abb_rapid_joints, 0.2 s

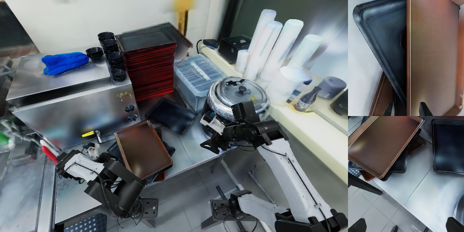R joints 16 63 75 -69 -30 -37, 219 -80 293, 32 62 -72, 89 -46 -1, 86. L joints 64 74 48 -68 41 29, 179 345 130, 57 -33 -76, 39 -70 60, 29. Camera -122 64 829, 65 -1 -76, 1 -100 2
T_ROB_R: MoveAbsJ [15.9,63.4,75.5,-68.6,-30.3,-37.2], vmax, fine, tool0;
T_ROB_R: g_MoveTo 86.0;
T_ROB_L: MoveAbsJ [64.1,73.9,48.0,-67.6,40.9,29.3], vmax, fine, tool0;
T_ROB_L: g_MoveTo 29.1;

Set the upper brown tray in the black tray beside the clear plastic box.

T_ROB_R: g_MoveTo 87.0;
T_ROB_L: MoveAbsJ [63.3,73.5,45.2,-66.1,43.9,27.7], vmax, fine, tool0;
T_ROB_L: g_MoveTo 30.0;
